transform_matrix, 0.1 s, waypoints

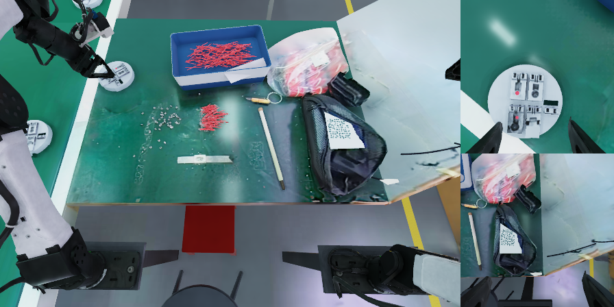R 281 -353 307, 47 -1 -88, 0 -100 1, 92. L 511 376 64, 25 -35 -90, -73 -68 6, 66. Camera 46 11 553, 39 0 -92, 1 -100 0
right matrix: 0.880 0.000 0.475 0.281 0.003 -1.000 -0.005 -0.353 0.475 0.006 -0.880 0.307; gripper: 0.092
left matrix: 0.641 -0.726 0.248 0.511 -0.640 -0.684 -0.349 0.376 0.423 0.065 -0.904 0.064; gripper: 0.066

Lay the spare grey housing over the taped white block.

right matrix: 0.880 0.000 0.476 0.281 0.003 -1.000 -0.005 -0.353 0.476 0.006 -0.880 0.307
left matrix: 0.578 -0.766 0.282 0.533 -0.676 -0.643 -0.359 0.362 0.456 0.016 -0.890 0.070
